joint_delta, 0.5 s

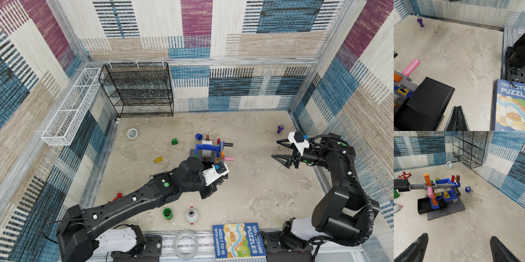R joints -29 82 65 -68 -74 -85, 299 -282 250, 49 83 -28, 86 -51 0, 73. L joints -57 70 53 -15 13 11, 180 -37 226, 25 -81 -54, -96 -28 -2, 0. Camera -112 48 915, 62 0 -79, -3 -100 -2

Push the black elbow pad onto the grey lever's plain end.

R500500500500500500501 L501496499506502501500
